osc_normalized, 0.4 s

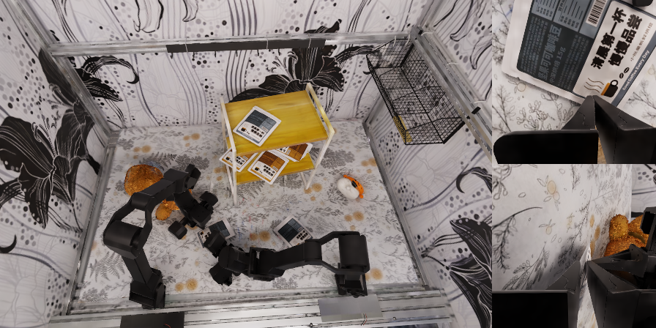R 137 120 50, 50 66 -55, 33 44 83, 4. L 215 161 27, -33 -28 -90, -74 67 6, 0. Camera -117 23 971, 52 -3 -85, -6 -100 0

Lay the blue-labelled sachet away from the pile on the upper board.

[-0.023, -0.045, 0.108, 0.073, -0.057, 0.088, 1.00, 0.048, 0.033, 0.115, 0.000, 0.000, 0.000, 1.00]
